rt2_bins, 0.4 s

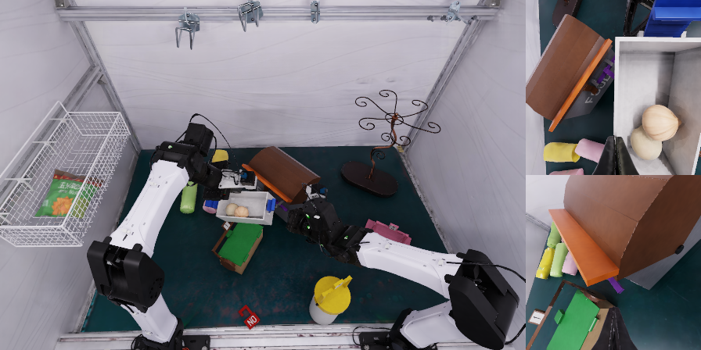R 328 -33 157, 73 41 -54, 6 -84 -54, 0. L 346 129 255, 21 -57 -79, -92 16 -36, 3. Camera -133 63 875, 65 -1 -76, -2 -100 0

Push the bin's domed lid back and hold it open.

0 124 137 127 137 128 126 255 127 128 128 128 128 127 255
